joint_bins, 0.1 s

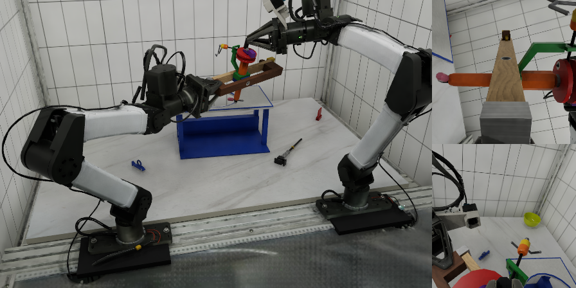R joints 21 67 78 -26 -52 -24, 250 -66 418, 27 95 -16, 95 -23 21, 11. L joints -45 48 31 18 13 -75, 206 39 305, 52 -85 2, -22 -11 97, 24. Camera -759 259 685, 85 -19 -49, -22 -98 0

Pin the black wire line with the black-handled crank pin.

128 128 128 128 128 128 0 128 128 128 128 128 128 0
